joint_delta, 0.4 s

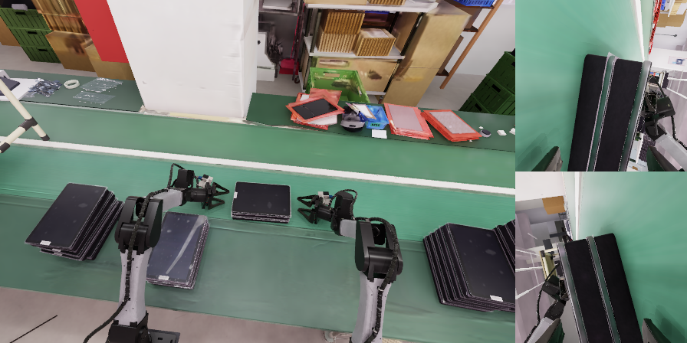R joints 0 137 79 25 -59 68, 531 -169 45, 44 85 -28, -24 -19 -95, 62. L joints -1 138 93 -6 61 -47, 529 157 50, 30 -87 -38, 18 -34 92, 66. Camera -42 -14 890, 66 4 -75, 10 -99 3

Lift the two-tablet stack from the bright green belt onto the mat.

R506512510531486513499 L497512502509522493499
